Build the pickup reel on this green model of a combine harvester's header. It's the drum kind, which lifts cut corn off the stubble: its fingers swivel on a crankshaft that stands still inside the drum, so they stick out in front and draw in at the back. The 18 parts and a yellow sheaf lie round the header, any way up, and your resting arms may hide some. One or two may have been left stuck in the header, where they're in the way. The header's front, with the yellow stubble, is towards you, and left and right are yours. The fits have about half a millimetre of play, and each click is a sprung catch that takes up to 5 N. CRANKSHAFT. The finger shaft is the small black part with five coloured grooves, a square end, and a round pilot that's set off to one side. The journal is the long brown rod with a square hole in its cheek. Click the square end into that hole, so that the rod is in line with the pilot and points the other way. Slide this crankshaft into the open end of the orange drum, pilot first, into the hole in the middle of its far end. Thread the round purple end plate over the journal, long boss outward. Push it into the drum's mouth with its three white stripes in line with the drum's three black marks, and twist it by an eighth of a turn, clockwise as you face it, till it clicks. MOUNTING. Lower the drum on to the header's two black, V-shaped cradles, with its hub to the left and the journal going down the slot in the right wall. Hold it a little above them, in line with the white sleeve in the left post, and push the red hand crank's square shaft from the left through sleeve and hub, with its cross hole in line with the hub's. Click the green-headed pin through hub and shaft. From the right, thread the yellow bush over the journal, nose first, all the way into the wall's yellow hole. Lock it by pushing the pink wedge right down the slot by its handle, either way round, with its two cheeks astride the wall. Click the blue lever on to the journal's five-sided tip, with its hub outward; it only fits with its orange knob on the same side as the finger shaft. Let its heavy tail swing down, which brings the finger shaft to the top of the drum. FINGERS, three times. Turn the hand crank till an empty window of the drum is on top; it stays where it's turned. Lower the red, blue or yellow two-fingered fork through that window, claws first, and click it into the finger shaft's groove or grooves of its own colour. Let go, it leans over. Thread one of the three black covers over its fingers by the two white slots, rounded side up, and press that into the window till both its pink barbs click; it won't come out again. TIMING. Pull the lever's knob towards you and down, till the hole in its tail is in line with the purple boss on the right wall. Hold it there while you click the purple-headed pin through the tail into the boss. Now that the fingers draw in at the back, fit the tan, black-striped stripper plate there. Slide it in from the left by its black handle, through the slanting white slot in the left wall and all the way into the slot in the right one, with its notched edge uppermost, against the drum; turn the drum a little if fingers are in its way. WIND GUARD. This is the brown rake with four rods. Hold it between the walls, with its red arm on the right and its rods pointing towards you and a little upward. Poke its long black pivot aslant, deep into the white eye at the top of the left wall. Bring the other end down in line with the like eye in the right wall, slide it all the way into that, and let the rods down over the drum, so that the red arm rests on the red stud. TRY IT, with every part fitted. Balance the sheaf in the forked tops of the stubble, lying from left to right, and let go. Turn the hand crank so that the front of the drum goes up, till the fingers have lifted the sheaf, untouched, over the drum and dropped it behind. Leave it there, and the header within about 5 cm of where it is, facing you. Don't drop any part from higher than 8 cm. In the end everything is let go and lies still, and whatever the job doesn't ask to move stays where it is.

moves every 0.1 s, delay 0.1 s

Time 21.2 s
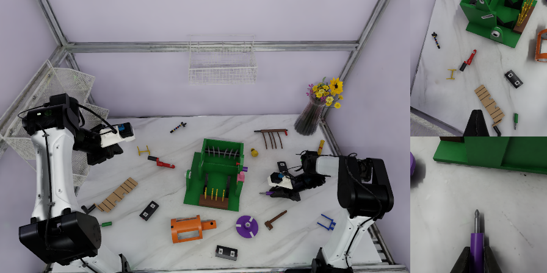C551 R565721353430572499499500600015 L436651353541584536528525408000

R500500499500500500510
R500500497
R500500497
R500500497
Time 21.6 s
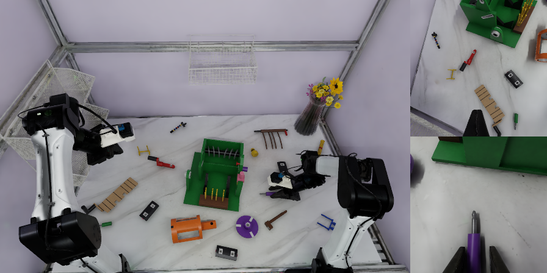C551 R564721354430571500499499600025 L436651353541584536528525408000

R503497498
R506494497
R512489497
R517483498
R522476500
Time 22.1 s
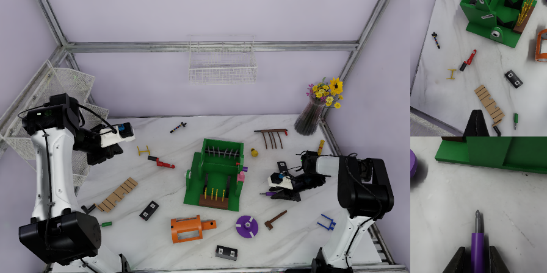C551 R566721351431572497498502600025 L436651353541584536528525408000

R524469504
R517473504
R509478503
R503483502
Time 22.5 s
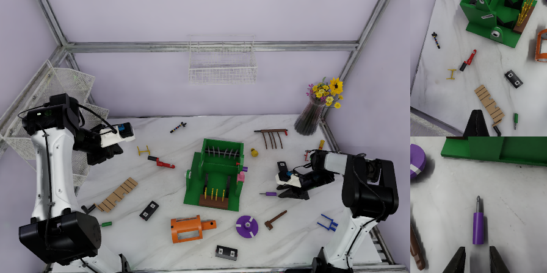C551 R572717352431572497499503600025 L436651353541584536528525408000

R502484504
R502485506503500501500
R502485507504500501500
R502487506504500501500
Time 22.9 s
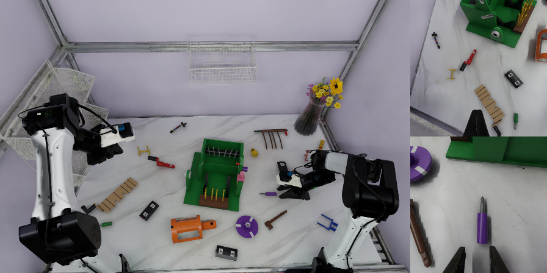C551 R572716352431572496497503600025 L436651353541584536528525408000

R502491503
R501495501
R499498501
R498499501
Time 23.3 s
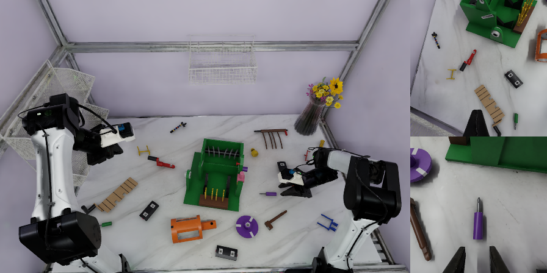C551 R572714352431572498497501600025 L436651353541584536528525408000

R498499502
R498499502
R499500501
hold
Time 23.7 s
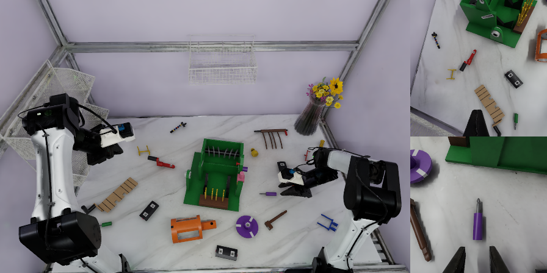C551 R572713353431572498498501600025 L436651353541584536528525408000

hold
hold
R495495504501503502500
R490489508502505503500
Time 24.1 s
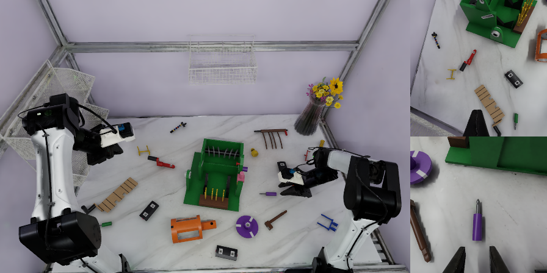C551 R572713353430571498498500600025 L436651353541584536528525408000

R480476513504509507500
R472465516505511511500
R462454514505512517500
R458448512503512521500
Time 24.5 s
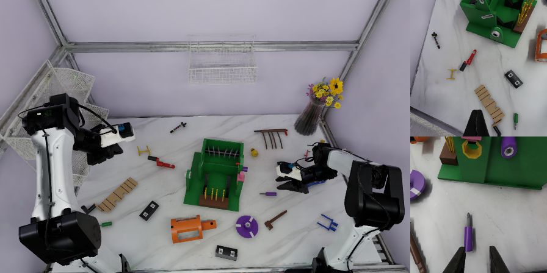C551 R567705357426567507505495600025 L436651353541584536528525408000

R457447506501510525500
R456447502500507527500
R462461497499504526500
R468474495498501523500
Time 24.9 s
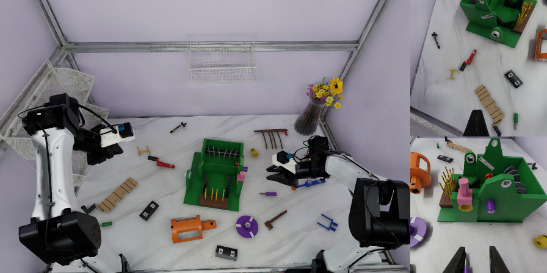C551 R552687357413546516516495599025 L436651353541584536528525408000

R476485495498500518500
R481491497499499514500
R484494498501498510500
R486495500502498508500
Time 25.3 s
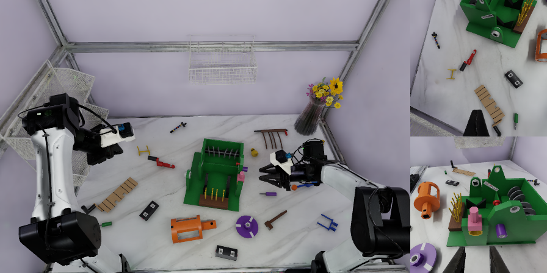C551 R546685355407533514516503599025 L436651353541584536528525408000

R488497500503498506500
R489499500503499504500
R489500501503500503500
R489500502503500502500
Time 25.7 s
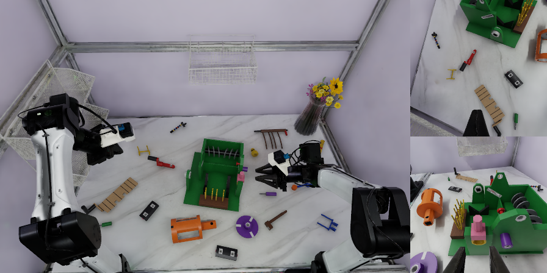C551 R543685354405529512514504599025 L436651353541584536528525408000

R491499503504500501500
R495498504504501500500
R497499503503501500500
R498501502503501500500
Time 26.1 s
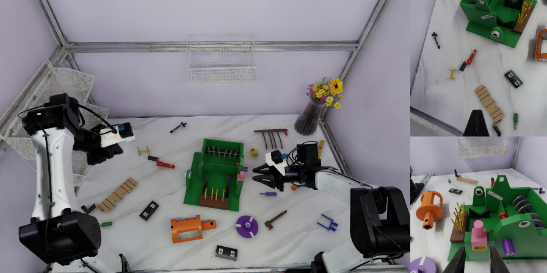C551 R541684354405528512514504599025 L436651353541584536528525408000

R498501501
R498501501503500499500
hold
hold
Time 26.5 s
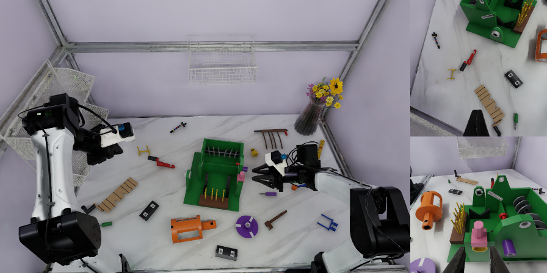C551 R541685354405527512514504599025 L436651353541584536528525408000

R500500502
hold
hold
hold
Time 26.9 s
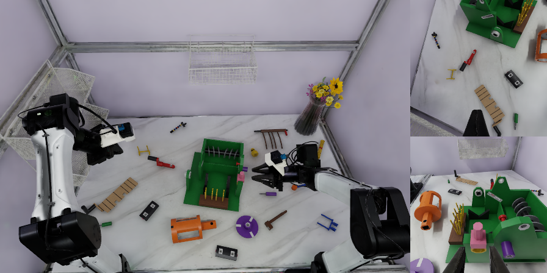C551 R540684355405527513514502599025 L436651353541584536528525408000

hold
hold
hold
R492502500
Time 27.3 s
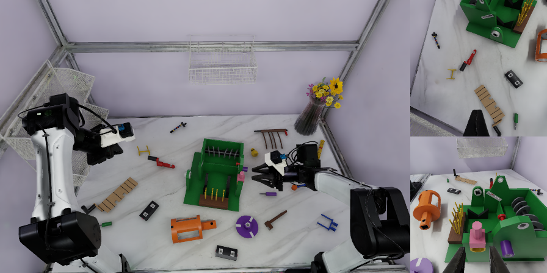C551 R541685355405528513514501599025 L436651353541584536528525408000

R485503501
R485504501
R487504504
R490504507
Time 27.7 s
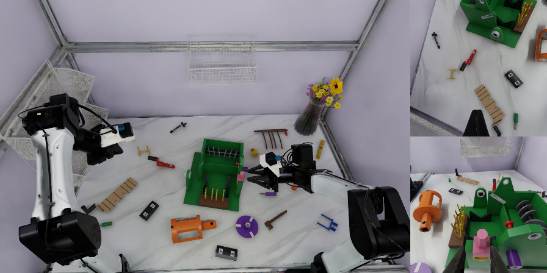C551 R536685354405528512512500599025 L436651353541584536528525408000

R490505506
R491507506
R492509505497502501500
R492510505497502501500
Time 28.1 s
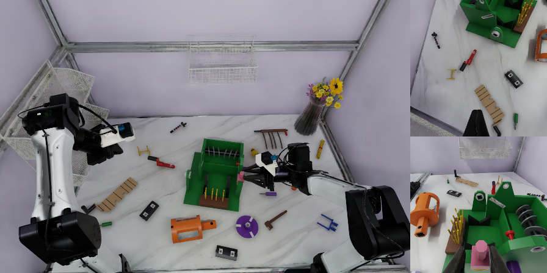C551 R533685355405528513513498599025 L436651353541584536528525408000

R494509504497501501500
R494507505497501500500
R494507505497501500500
R496507505497501500500
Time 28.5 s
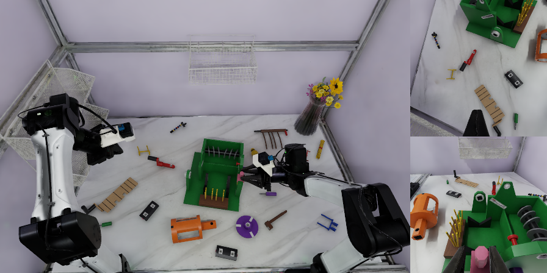C551 R530686355405527512513499599025 L436651353541584536528525408000

R498506505
R500505505
R500505504
R500505504
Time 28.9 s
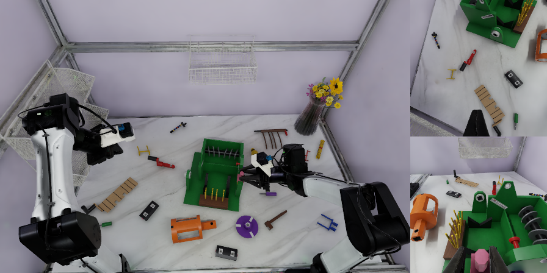C551 R530686355405527512513499599025 L436651353541584536528525408000

R500505504
R500504503
R500502503
R500500502
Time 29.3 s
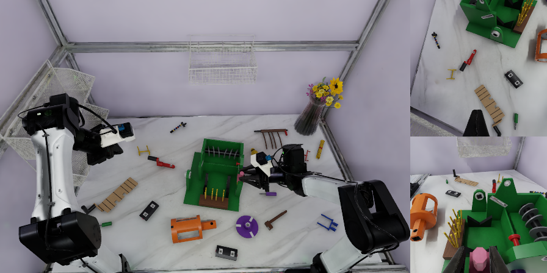C551 R530688356405528512513502599025 L436651353541584536528525408000

hold
hold
hold
hold
R500499501501500500474
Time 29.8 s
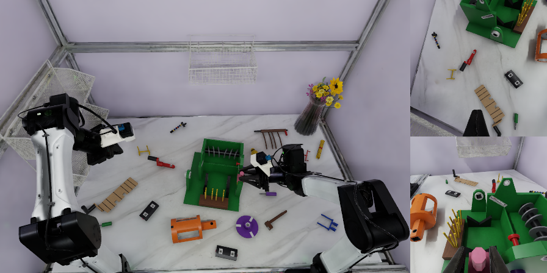C551 R530688356405528512513502599025 L436651353541584536528525408000

R500499501501500500474
R500499500500500500487
R500499499500500500487
R500499499500500500487
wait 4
R500498500500500500508
R500497500
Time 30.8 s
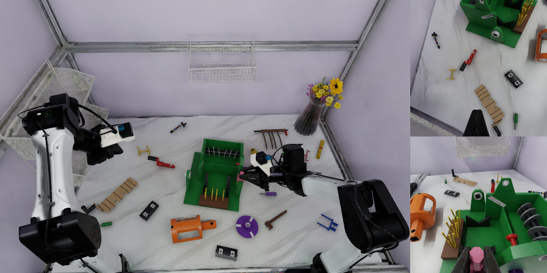C551 R530688356405528513514501599013 L436651353541584536528525408000

R500494500
R500492500
R500488500
R500484500
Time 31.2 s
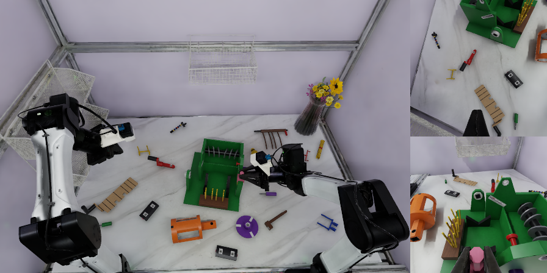C551 R530687356405528513514502599013 L436651353541584536528525408000

R500481500
R500481500
R500482499
R500483499
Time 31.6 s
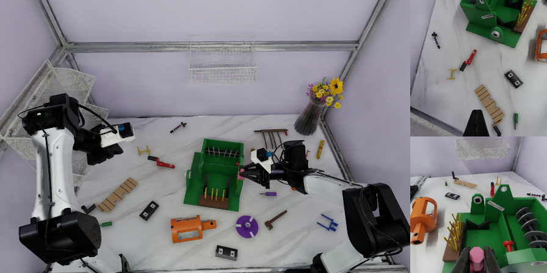C551 R530683356405528513514501599014 L436651353541584536528525408000

R500487499
R500491499
R500494499
R500495499
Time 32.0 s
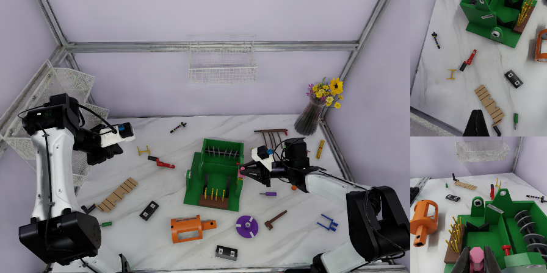C551 R530681356405528513514502599014 L436651353541584536528525408000

R500494500
R500494500
R500494500
R500496500
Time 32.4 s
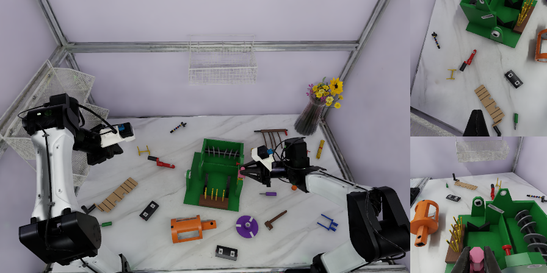C551 R530680356405528513514502599014 L436651353541584536528525408000

hold
hold
hold
hold
R501493502500501499490
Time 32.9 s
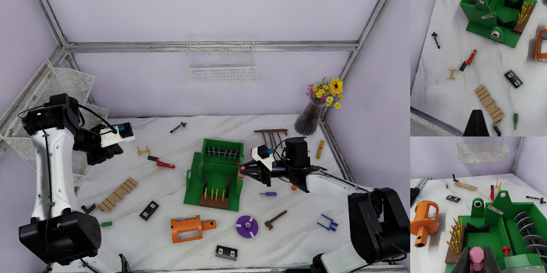C551 R530679356405528513514501599014 L436651353541584536528525408000

R501487503500502498490
R504477506501505494490
R507472508501508490490
R511472505501510487490
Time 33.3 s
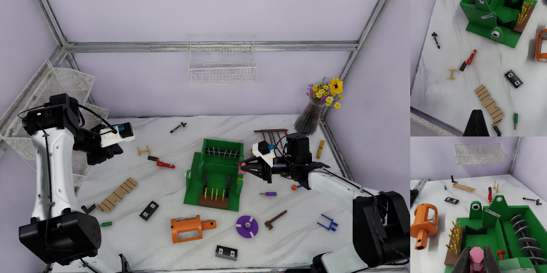C551 R530673358406530516517500599013 L436651353541584536528525408000

R514476501499510484490
R518486497497511481490
R522491496496511479490
R526503498496511476490
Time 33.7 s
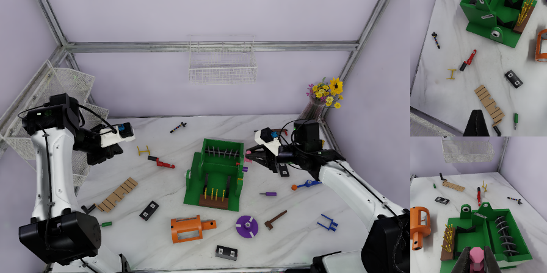C551 R534659360414542528527491596013 L436651353541584536528525408000

R530512501495511474490
R534525508495510473490
R537534514495509471490
R537544520494507472490
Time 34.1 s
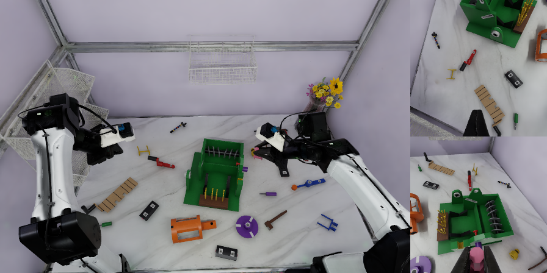C551 R540658361426558535533485593013 L436651353541584536528525408000

R537549524494506472490
R531543518495504477490
R530539517496502478490
R532537518496501478490
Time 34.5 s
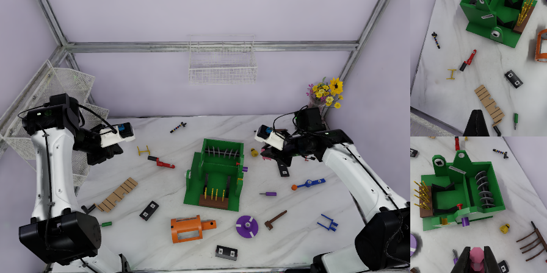C551 R549669367444575535534482592013 L436651353541584536528525408000

R530534519497501481490
R532539518495500480490
R534540515494499478490
R530535514495499481490
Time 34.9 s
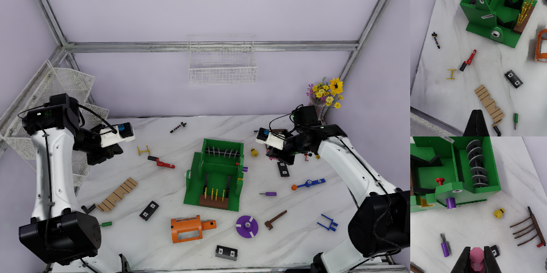C551 R557678373458584534531478593013 L436651353541584536528525408000

R533536512494498480490
R536538510493497479490
R532534509493497481490
R534536507491497480490
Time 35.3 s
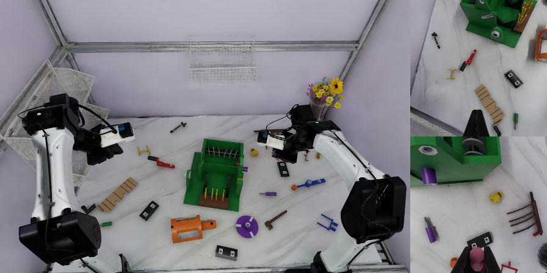C551 R566687378475592530525476594013 L436651353541584536528525408000

R536537505490496479490
R532532504491496482490
R536535502489495481490
R538536500488494479490
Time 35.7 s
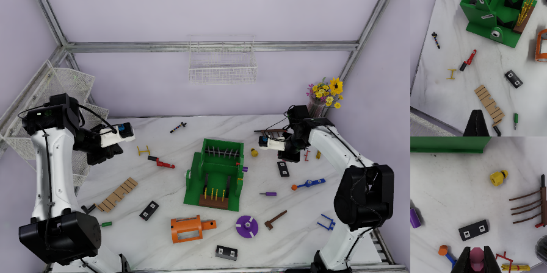C551 R574695380490597524518478596013 L436651353541584536528525408000

R532530499489495483490
R535533497487494481490
R538534495486493480490
R543537495483492478490
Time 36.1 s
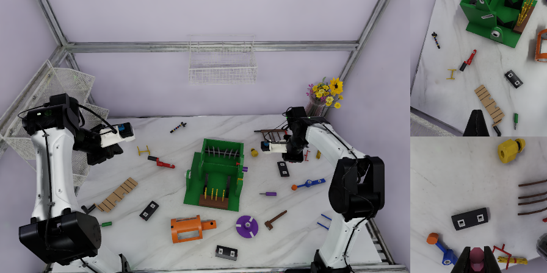C551 R582702382505598517510482598013 L436651353541584536528525408000

R544538492482492478490
R536530490484493482490
R528528489486493486490
R522526489488494489490
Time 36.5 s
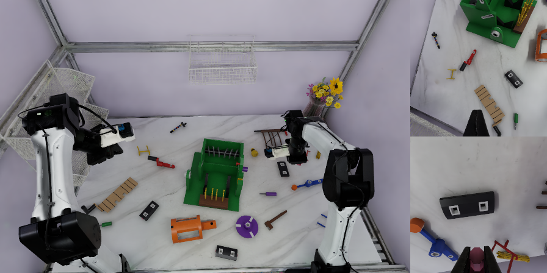C551 R592709383520598508502491600013 L436651353541584536528525408000

R519526490489495491490
R516527491491497494490
R513526492493498495490
R511526491493499496490
